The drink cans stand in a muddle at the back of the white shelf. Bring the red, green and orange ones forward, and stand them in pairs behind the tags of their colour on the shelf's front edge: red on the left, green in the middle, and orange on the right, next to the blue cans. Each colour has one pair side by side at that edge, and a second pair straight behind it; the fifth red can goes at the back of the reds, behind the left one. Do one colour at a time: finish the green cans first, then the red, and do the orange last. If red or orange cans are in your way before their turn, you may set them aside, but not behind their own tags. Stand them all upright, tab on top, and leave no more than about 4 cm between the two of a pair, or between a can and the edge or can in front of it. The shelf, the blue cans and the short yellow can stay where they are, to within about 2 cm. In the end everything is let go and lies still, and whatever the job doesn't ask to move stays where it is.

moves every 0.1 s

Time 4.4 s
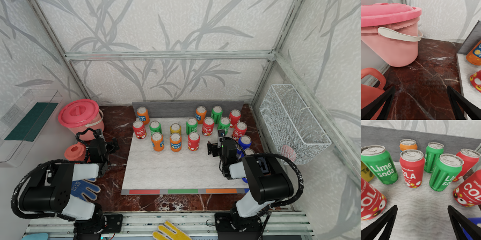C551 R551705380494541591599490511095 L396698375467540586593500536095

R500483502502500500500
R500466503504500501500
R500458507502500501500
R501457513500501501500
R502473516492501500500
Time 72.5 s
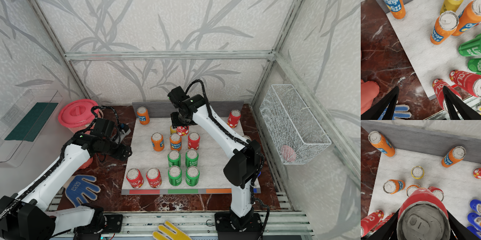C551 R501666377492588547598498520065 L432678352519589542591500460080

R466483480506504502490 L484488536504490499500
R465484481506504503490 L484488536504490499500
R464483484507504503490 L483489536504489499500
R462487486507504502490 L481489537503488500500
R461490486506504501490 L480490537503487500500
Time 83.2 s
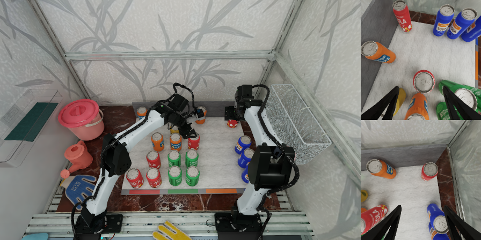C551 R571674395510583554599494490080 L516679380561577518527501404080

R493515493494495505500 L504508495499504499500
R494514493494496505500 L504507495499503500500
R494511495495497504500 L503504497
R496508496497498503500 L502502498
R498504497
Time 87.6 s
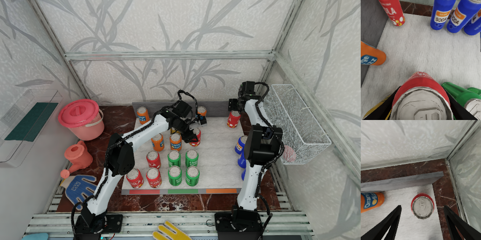C551 R583685422510578562599498486080 L519688379560579514522500403066

L502427502509501486490
L501418501510501484490
L501424501509501485490
L501428501509501486490
L501428502509501486490
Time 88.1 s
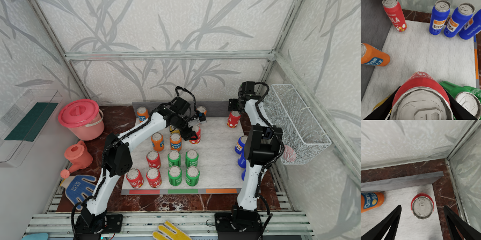C551 R583685422510578562599498486080 L518683379562577515522501403066

L498417500509501484490
L498421500509501485490
L499425500509501486490
L497416498510501484490
L498423497509501485490
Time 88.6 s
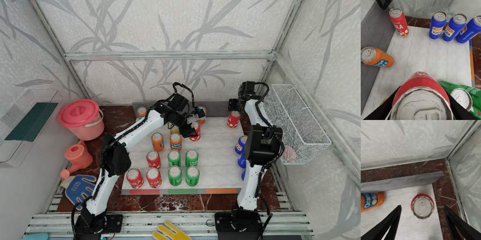C551 R583685422510578562599498486080 L517676379565575515522500403066

L498428497509501486490
L496418497510501485490
L497423497509501485490
L498427497509501486490
L498435497509501487490
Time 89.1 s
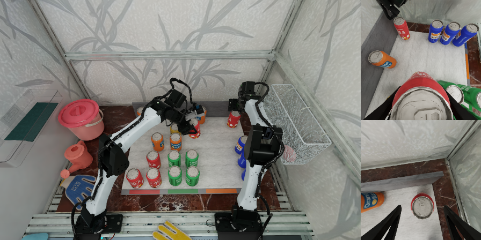C551 R583685422510578562599498486080 L516670379567572516522501402066

L491428493508501487490
L492430493508501487490
L485418491509502487490
L488420493510502487490
L492426493510502487490
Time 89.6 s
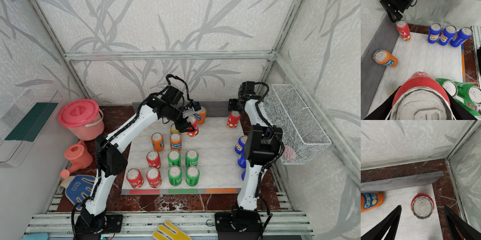C551 R583685422510578562599498486080 L513664378568572516523500403066

L493433492510502488490
L483442486508503491490
L472447482508504494490
L461452479507504498490
L456458478506504501490
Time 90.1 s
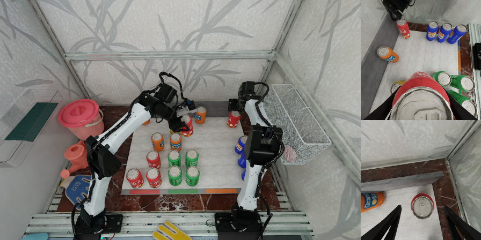C551 R583685422510578562599498486080 L505659375566574515522500402066

L457463477506504503490
L456470476505504505490
L455474475505504504490
L453474476506503502490
L453475478507503499490
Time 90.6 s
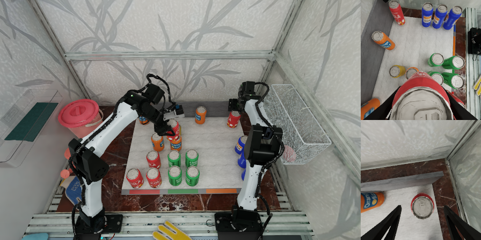C551 R583685422510578562599498486080 L489659367558581510518499402066

L455474480507503497490
L458475481508503496490
L460477481507504496490
L462479479506505495490
L463479478505506495490
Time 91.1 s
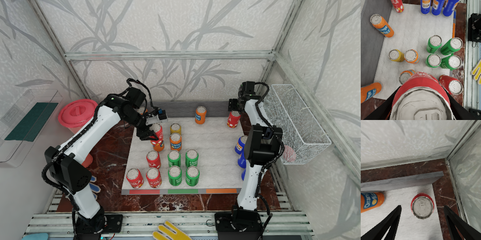C551 R583685422510578562599498486080 L471660362554583510518501402066

L463480476505506495490
L464481474504506495490
L464482473504506495490
L465482473503506495490
L478482477503506494490
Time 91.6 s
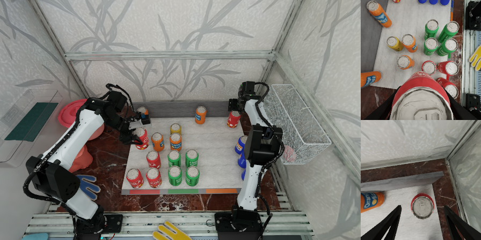C551 R583685422510578562599498486080 L454661357553584509516501401066

L482484478503506494490
L486486478503506494490
L485487478502505494490
L487485481502503494490
L493487483502503494490
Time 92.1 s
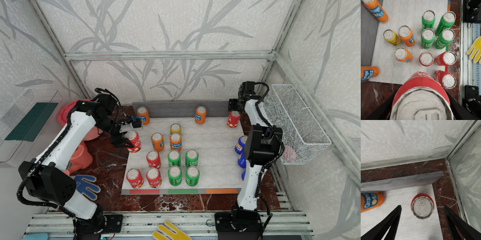C551 R583685422510578562599498486080 L446662355553585507513501401066

L498490484502503494490
L500492485501503494490
L500491487501502494490
L501490490502501493490
L501491490501501493490
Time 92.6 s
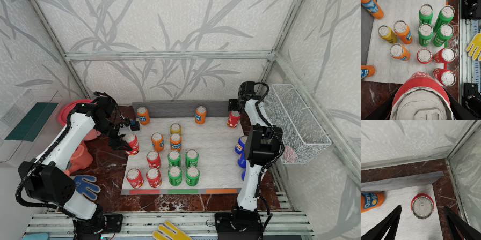C551 R583685422510578562599498486080 L444665353552585505511499401066

L501491490501501494490
L502488491502501494490
L504486491503501493490
L504485491503501493490
L504484492503501493490
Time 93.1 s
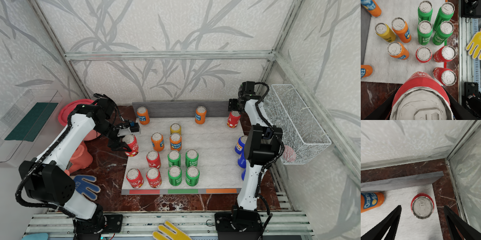C551 R583685422510578562599498486080 L443667353552585503510498401066

L505483492503500493490
L505483491503500493490
L505485492502500494490
L504489494501500496490
L502496497
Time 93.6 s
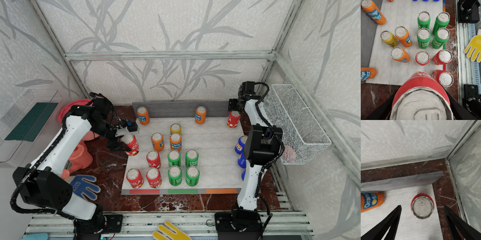C551 R583685422510578562599498486080 L444663351556582507510501400066

L501500499
hold
hold
hold
R500511500 L499511501499502500490
R500522501 L499521502500504500490
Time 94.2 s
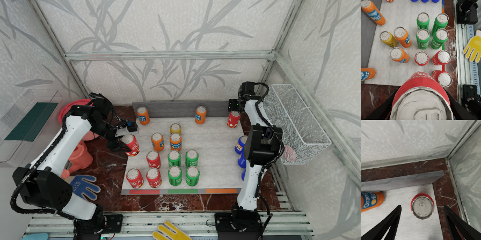C551 R583687421510579561599498486080 L444664350557582505509500400066

R501534501 L499536502499506500490
R501537504 L499545503500507500490
R502535507503500499500 L500548506502505499490
R502532510504500499500 L501549508503504499490
R502524511504500499500 L501548509503503499490
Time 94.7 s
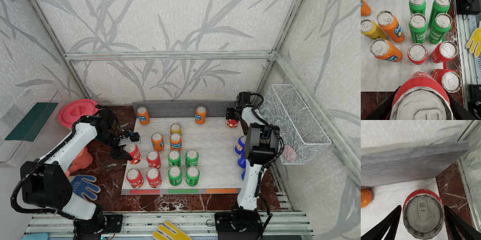C551 R583702419510581558599498486080 L444680348557582500505496400066

R502519510504500499500 L501547509503502499490
R502510509504500499470 L501547509503501499490
R502505508503500499470 L501547508503501500490
R501500507503500500483 L502542508503501500490
R501497507504500499485 L502536508504501500490
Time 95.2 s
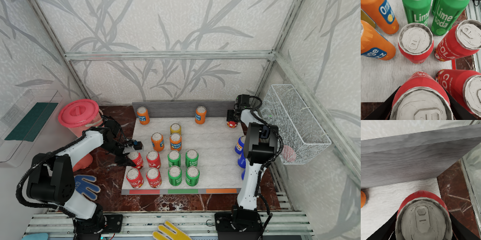C551 R583705420510580559599498485066 L444697349558582499504496400066

R501483510507499499485 L501527507504501500490
R500468513510499498485 L501520506503501500490
R500453516514499498490 L501516505
R500449516515499498490 L501513503
R495436515516497497490 L500512499
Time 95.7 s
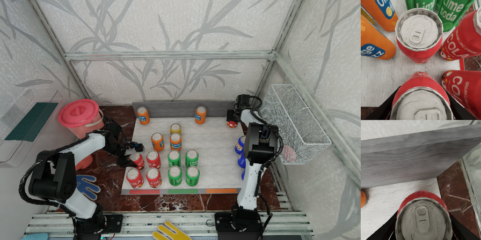C551 R583705420510580559599498485066 L444702350558581502504499400066

R490422514517495497490 L499513499
R490423515517495497490 L499513499
R493427517517496497490 L499513499
R488422518518494497490 L499513498499502502490
R488431517517494497490 L499514498499502503490
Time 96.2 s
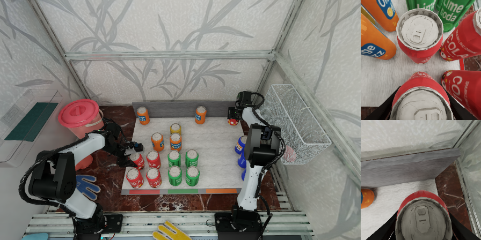C551 R583698419510579560599498486066 L444701350559581502505499400066

R487431516516494497490 L499513498499502503490
R479424513517491497490 L498512498499501503514
R482427513517492497490 L497512499499501503512
R484431514517493498490 L496512498499501504509
R479427511518491498490 L496505497499500504500
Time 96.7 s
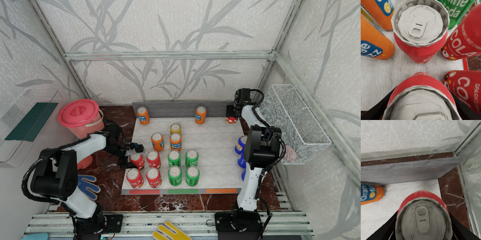C551 R578692418507579561600498491066 L444704351559581502504500400077

R473422508518489498490 L496500497499500504500
R475426508517490497490 L496499497499499504500
R479431511517492498490 L497498497499499503500
R486439513517494498490 L497498498
R481437508516491498490 L497496498
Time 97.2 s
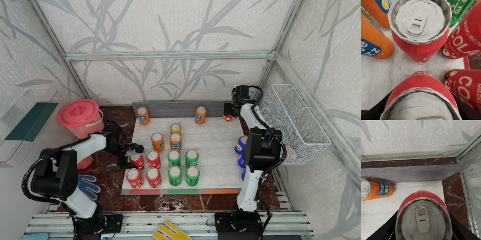C551 R573686417503578563600499497066 L443705351557582502504500400077

R471431503517488498490 L497495498500499502500
R472430504517489498490 L498495499
R467427504518487499490 L498494499
R465427502517486499490 L499487499501499501500
R461427499517485499490 L499480499502499500500
